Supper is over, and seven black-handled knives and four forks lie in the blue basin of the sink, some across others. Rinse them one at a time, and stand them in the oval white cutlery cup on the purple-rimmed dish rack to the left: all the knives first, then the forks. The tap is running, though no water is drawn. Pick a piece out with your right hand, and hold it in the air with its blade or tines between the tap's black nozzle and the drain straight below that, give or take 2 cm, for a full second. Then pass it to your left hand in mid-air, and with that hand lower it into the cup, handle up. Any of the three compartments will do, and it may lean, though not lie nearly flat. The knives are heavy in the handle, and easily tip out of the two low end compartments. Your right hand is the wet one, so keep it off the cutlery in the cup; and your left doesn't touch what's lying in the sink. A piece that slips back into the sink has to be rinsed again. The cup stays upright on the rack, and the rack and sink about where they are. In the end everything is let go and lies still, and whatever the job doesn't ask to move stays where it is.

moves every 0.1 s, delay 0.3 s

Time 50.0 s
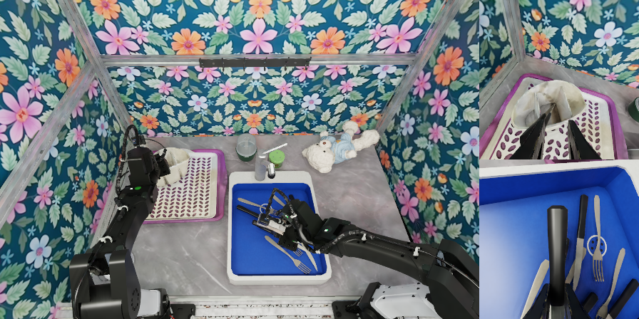C551 R524702334451578540531473591015 L426667384486542590595481523025

R479455524524487518490 L534499466502512494500
R482460519520489515490 L525498475501509496500
R482464518520490514490 L526499476502509495500
R481464518520489514490 L528501475502510495500
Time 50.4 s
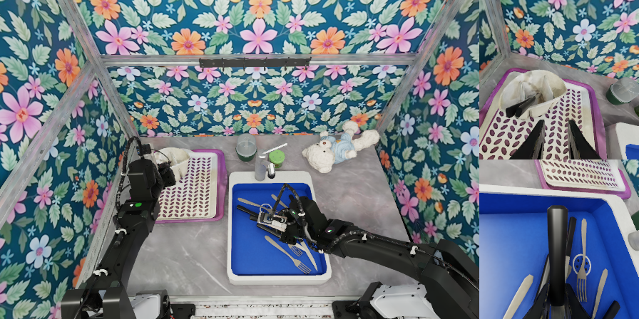C551 R522699340439566544524462589015 L436665374498539592597477512024

R481464520521489515490 L535504469503512495500
R484463518519491514490 L528499475503509495500
R483461518520490515490 L528498478504509495521
R483459518521490515490 L529500479504509495521
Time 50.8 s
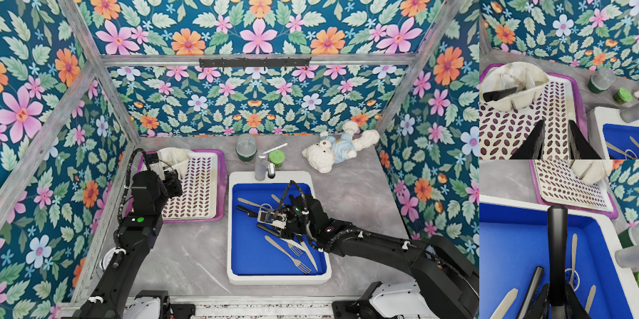C551 R519698344431556545518453586015 L447665365512536593596472499025

R483461520522489515490 L535504475505511495511
R485462516520490514490 L528500480505509495500
R486461514520491513490 L527499482506509495500
R486460513520491513490 L528500483507509494500
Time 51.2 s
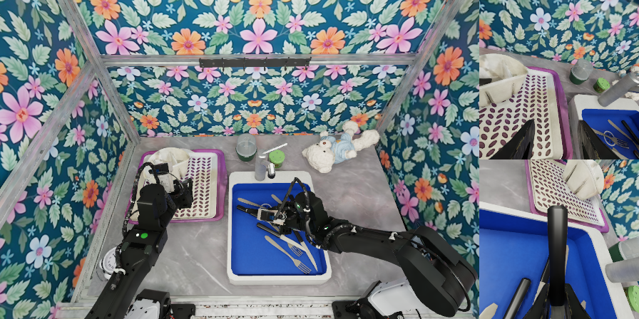C551 R516697348424547545516446582015 L458667357525532591594468486045

R487461514520491513490 L535503480507511494500
R489463513518493512490 L526500485507507495500
R490462511517494511490 L525498488507506495500
R490461509516495511490 L526499489508506494500
